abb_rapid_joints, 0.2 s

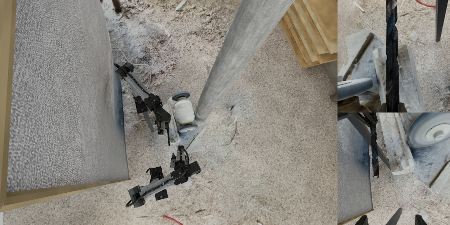R joints 11 62 61 -77 -40 -58, 159 -168 1448, 3 66 -75, 96 -22 -16, 45. L joints -61 70 48 -31 4 45, 144 20 1375, 23 -56 -80, -91 18 -38, 12. Camera 85 -245 2701, 7 27 -96, 97 -24 0
T_ROB_R: MoveAbsJ [11.1,61.7,61.0,-77.4,-40.2,-58.3], vmax, fine, tool0;
T_ROB_R: g_MoveTo 44.9;
T_ROB_L: MoveAbsJ [-61.5,69.7,47.7,-31.0,4.1,44.7], vmax, fine, tool0;
T_ROB_L: g_MoveTo 11.7;

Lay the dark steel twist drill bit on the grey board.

T_ROB_R: MoveAbsJ [10.4,62.5,60.9,-80.5,-41.6,-61.1], vmax, fine, tool0;
T_ROB_R: g_MoveTo 44.7;
T_ROB_L: MoveAbsJ [-63.7,71.2,49.9,-24.9,-0.9,44.9], vmax, fine, tool0;
T_ROB_L: g_MoveTo 0.0;
